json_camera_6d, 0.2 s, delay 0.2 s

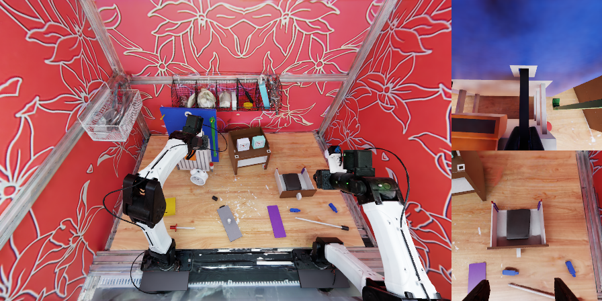R 374 101 697, 0 3 100, 100 -1 0, 59. L -124 -37 882, 5 -1 100, 100 5 -5, 8. Camera 862, -1 -66 -75
{"right": {"position": [0.374, 0.101, 0.697], "rotation": [-0.015, -1.000, 0.028, 1.000, -0.015, 0.002], "gripper": 0.059}, "left": {"position": [-0.124, -0.037, 0.882], "rotation": [0.050, -0.999, -0.009, 0.997, 0.050, -0.054], "gripper": 0.008}}

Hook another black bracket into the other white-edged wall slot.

{"right": {"position": [0.374, 0.101, 0.697], "rotation": [-0.015, -0.999, 0.029, 1.000, -0.015, 0.003], "gripper": 0.059}, "left": {"position": [-0.122, -0.036, 0.882], "rotation": [0.056, -0.998, -0.009, 0.997, 0.057, -0.061], "gripper": 0.024}}
